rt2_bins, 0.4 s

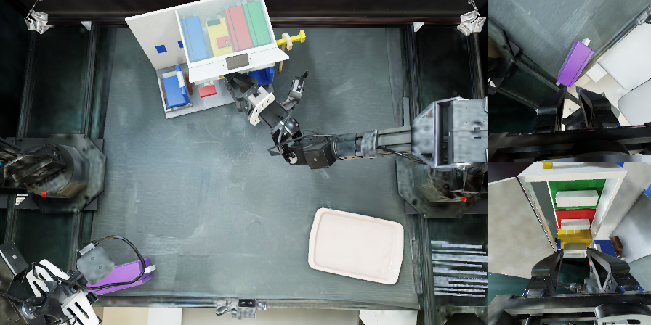R 188 49 183, 75 66 3, 2 2 -100, 46. L -256 326 152, 0 -1 -100, -70 -72 1, 20. Camera -112 0 867, 17 1 -99, 1 -100 -1

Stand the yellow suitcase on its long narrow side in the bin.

0 129 127 128 128 128 128 115 128 128 128 128 128 128 173
